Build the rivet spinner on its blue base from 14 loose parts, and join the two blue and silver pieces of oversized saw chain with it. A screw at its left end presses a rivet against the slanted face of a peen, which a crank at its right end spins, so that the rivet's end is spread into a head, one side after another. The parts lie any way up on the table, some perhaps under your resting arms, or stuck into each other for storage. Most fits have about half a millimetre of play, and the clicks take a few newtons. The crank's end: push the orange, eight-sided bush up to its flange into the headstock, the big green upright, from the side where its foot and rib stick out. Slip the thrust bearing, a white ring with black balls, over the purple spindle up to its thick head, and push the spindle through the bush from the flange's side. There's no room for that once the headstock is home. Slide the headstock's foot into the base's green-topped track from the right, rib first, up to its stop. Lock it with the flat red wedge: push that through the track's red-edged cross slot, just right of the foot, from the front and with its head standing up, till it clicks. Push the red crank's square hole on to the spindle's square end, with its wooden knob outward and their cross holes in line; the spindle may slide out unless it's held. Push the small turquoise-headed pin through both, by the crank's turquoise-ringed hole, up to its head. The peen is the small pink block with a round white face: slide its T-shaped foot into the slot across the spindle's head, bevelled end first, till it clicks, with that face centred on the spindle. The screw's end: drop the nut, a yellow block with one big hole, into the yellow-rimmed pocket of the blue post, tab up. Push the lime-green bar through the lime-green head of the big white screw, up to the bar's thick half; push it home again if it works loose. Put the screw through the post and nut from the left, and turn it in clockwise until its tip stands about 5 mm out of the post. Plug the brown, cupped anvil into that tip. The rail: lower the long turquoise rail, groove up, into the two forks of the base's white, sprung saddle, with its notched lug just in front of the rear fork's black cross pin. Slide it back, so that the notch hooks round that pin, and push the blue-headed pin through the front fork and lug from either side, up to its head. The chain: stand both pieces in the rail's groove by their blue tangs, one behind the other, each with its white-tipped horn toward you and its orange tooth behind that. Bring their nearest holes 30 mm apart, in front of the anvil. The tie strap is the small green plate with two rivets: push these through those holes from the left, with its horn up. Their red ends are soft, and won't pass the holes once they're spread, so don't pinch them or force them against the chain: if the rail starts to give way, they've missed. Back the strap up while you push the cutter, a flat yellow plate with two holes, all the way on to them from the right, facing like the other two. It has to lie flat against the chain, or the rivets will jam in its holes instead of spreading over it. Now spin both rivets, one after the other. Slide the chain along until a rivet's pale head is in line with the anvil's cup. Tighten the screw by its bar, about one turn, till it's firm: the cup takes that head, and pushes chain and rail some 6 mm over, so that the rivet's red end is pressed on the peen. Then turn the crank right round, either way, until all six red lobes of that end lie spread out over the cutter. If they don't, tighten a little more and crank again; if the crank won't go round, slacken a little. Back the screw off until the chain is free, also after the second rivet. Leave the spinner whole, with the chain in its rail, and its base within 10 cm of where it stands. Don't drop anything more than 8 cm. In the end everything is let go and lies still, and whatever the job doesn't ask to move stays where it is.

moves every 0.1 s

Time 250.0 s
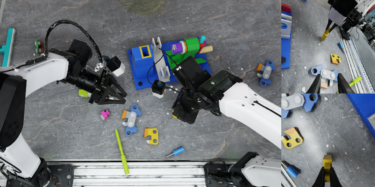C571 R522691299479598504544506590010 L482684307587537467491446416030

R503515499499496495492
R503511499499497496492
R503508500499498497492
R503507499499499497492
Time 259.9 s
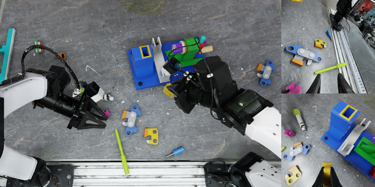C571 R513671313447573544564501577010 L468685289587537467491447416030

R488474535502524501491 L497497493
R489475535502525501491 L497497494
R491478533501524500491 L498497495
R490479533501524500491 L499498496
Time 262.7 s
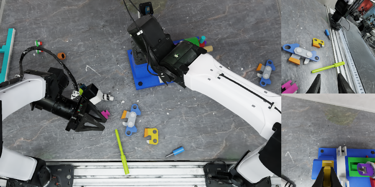C571 R496662344484571568597500523010 L467684287587537466490446416030

R502501501
R501499501
hold
hold
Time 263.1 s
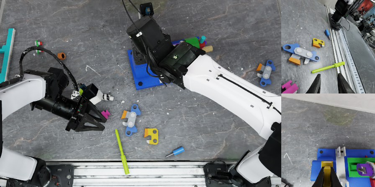C571 R497662345485570570598500522010 L467684287587537466490446416030

hold
hold
R501500500498500500491
R501500501
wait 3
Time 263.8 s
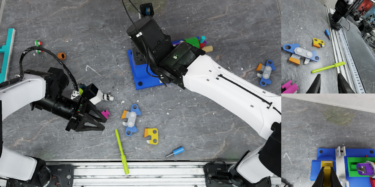C571 R497662345485570570598500521010 L467684287587537466490446416030

hold
hold
R499499501
hold
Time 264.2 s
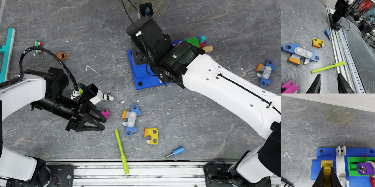C571 R496662345485571569598500522010 L467684287587537466490446416030

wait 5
R501501501
R501502501
R501502501
R500502501
R500502500
R500502500
hold
hold
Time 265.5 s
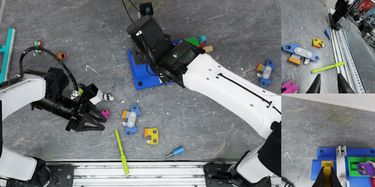C571 R496662345484571569598500522010 L467684287587537466490446416030

R500502500
R500502500
R501503499
R501503499
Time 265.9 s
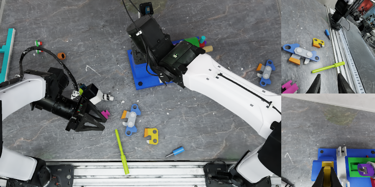C571 R496662345484571569598500522010 L467684287587537466490446416030

R501503499
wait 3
R500502499
R499504499
R499504499
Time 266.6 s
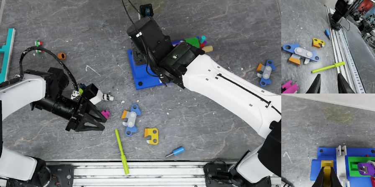C571 R497664344485571568598500522010 L467684287587537466490446416030

R499502500
hold
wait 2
R498503500500500500508
R498506500
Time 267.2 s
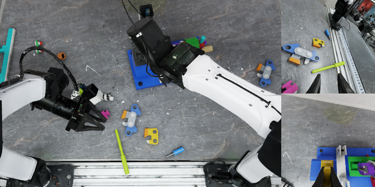C571 R497664344485571568598500522010 L467684287587537466490447416030

R499508500
R499510501
R499510501
R499507501
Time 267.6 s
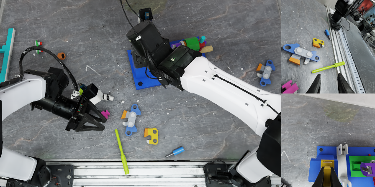C571 R496667344485572568597500522010 L467684287587537466490447416030

R499506501
R499506501
R499506501
R499507501
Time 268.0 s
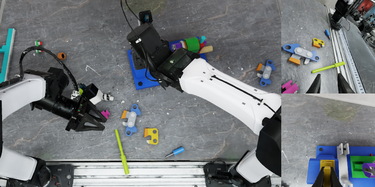C571 R496670344485572568597500522010 L467684287587537466490447416030

R499507501
R499507501
R499507501
R499508501
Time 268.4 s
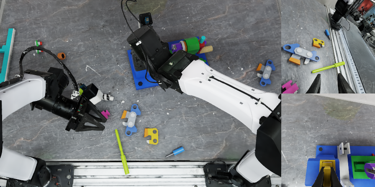C571 R496672344484572568597500522010 L467684287587537466490447416030

R499508501
R499507501
R499505501
R499504501
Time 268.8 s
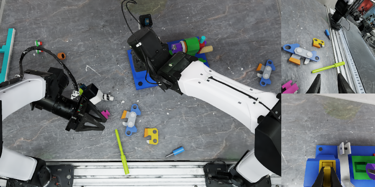C571 R496673344484571568597500522010 L467684287587537466490447416030

R499502501
R499502501
R499502501
R499502501
R499502500
R500501500 L491500512506501503520
R500500500 L482500523512504506520
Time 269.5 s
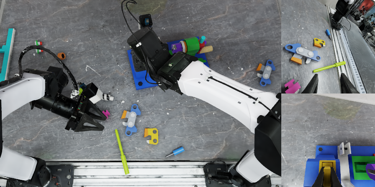C571 R496673344484571568598500522010 L466684290586539468491449415044

R501500500 L481500522512504506511
R500500499500500500523 L478503520514507508500
R500500499500500500523 L475506516515509509500
R501500498499500500514 L479505513513508508500
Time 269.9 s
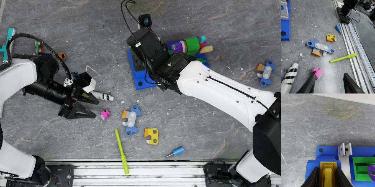C571 R496674345484571569598500522032 L459684300583549473492463407050

R503498498 L477508516514508508500
R503498497 L476512517514509509500
R502498497 L478512517512508508500
R504492491 L477516519514508509500
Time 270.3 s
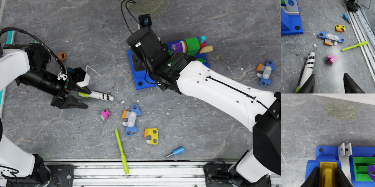C571 R496674345484571569598500522032 L453687308577559477489476403050

R505488487 L478517517514509508500
R506485483 L479519519514508508500
R505485487 L485515514511507506500
R503482488 L488513512510506505500
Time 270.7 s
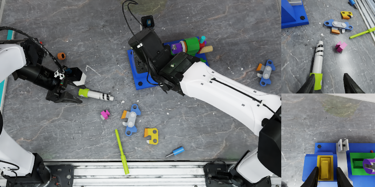C571 R498673342486573567598500522032 L447692313572567480485486402050

R501482489 L489511511509506505500
R501482489 L488511513509505504500
R501482490 L489510511508504504500
R502483492503500501500 L491509509507504503500
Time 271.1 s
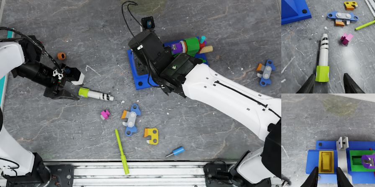C571 R498671340485573566598500522032 L444694317569570483483493402050

R502484493503501501500 L493508507506503503500
R502485494503501501500 L494507507505503502500
R502484494503501501500 L494507507505503502500
R502484494503501501500 L493507507505503502500
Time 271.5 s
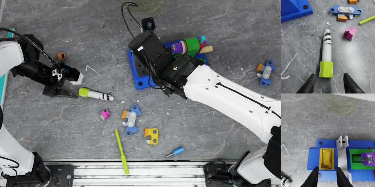C571 R498670338485574566597500522032 L442696319567572485481497402050

R502484495503501501500 L495506505504503502500
R502484496504501501500 L497504503503502502500
R502485498504501501500 L498502502
R501486498504501501500 L499502501
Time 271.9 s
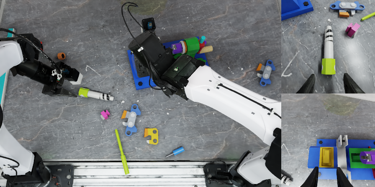C571 R498669338485574566597500522032 L441697320566574486480499402050

R501486498504501501500
R501487498503501501500
R501488499503501501500
R501492500
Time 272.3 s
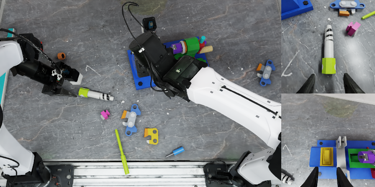C571 R499666337485572568598500522032 L441697320566574486480500402050

R501497501
hold
hold
hold
L506506499
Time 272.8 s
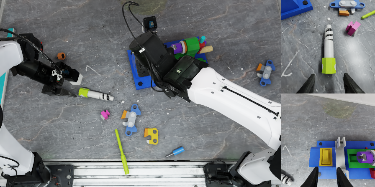C571 R499666337485571568598500521032 L441697320566574486479500402050

L511510498
L514514496
L513513494
L511512495
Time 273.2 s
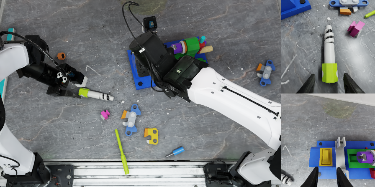C571 R499666337485571568598500521032 L444701320565575486478501403050

L509510497
L509509496
L509509495
L509508495
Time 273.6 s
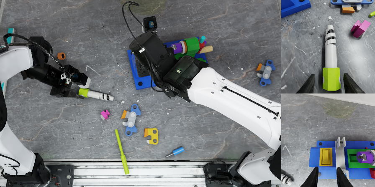C571 R499666337485571568598500521032 L446703320565575487478502402050

L508507495
L508507495
L506505495498499499486
L505503495498499499486
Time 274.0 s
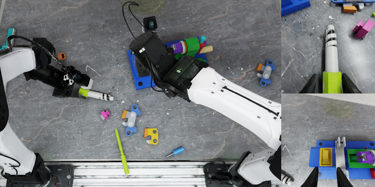C571 R499666337485571568598500521032 L447704320564575487478502402040

L504502495498499498492
L503502495497498498500
L503501494497498499500
L503501494497498499500
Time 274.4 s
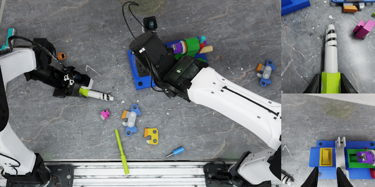C571 R499666337485571568598500521032 L447705320564575487479501402036

L503500495498499498490
L503499498499499498490
L503498500500500498494
L502498500
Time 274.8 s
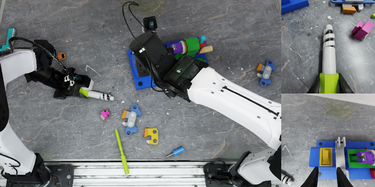C571 R499666337485571568598500521032 L448705319565575486479500402028

L502498500
L501498500
L501499500500500500472
L500499500500500500472
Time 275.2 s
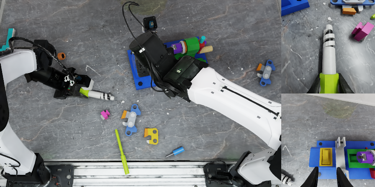C571 R499666337485571568598500521032 L448705319565574486479500402028

L500499500500500500473
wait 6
L501483501
L502466503
L504462507494496500490
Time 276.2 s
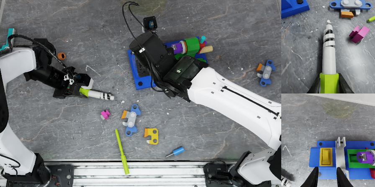C571 R499666337485571568598500521032 L448701319565574486480499402028

L506464510488493499490
L508475508481490499490
L509483505475489499490
L510489504472488499490
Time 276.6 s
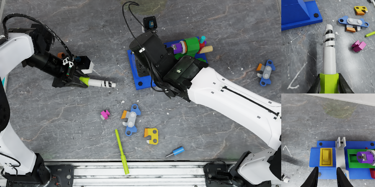C571 R499666337485571568598500521032 L451693325568571482488486402028

L511488505472487499490
L511486506473487499490
L512485507473487499490
L512485507473487498490
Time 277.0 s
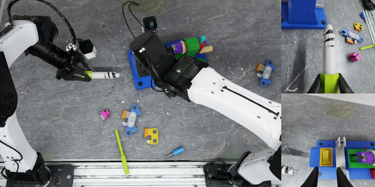C571 R499666337485571568598500521032 L454689329571565475500464407028

L512486507472487498490
L512485506472487499490
L512485507472487499490
L514486506474489499490
